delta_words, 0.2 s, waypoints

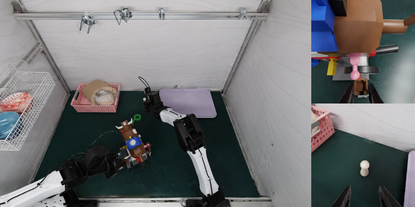R -50 820 709, -36 53 77, 90 -1 43, 45. L -154 770 298, 58 68 45, 44 20 -87, 21. Camera 900, 0 76 65, 100 0 0

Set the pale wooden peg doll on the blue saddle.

R left 4 down 2 away 9 tipaway 2 cw 1 tipleft 1 open 1 L right 5 up 11 away 5 tipaway 2 ccw 1 tipright 2 close 21
